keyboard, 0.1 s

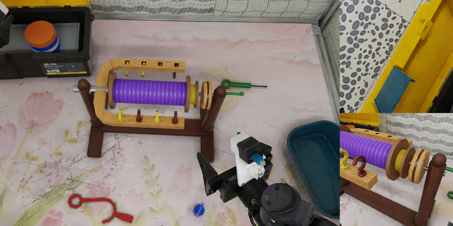R 131 610 214, -44 26 86, 89 0 46, 88. L -361 539 508, 31 9 95, 53 81 -25, 87. Camera 843, 4 90 43, 100 -4 0

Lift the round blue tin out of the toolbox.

L> d3 f7 s1 k2 q2 l3
